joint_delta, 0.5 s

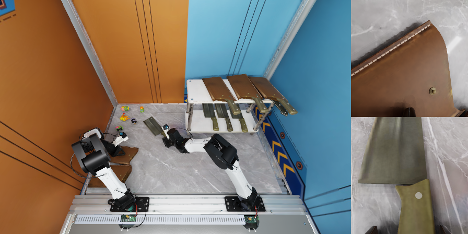R joints 49 132 83 14 10 6, 413 126 14, 65 49 -59, 61 -79 1, 59. L joints 34 112 73 -66 27 75, 279 398 30, 6 -52 -85, -62 -69 37, 0. Camera -136 53 891, 64 1 -77, 0 -100 -1

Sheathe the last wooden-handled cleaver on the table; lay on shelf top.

R497500500500497500441 L492521478529475500500
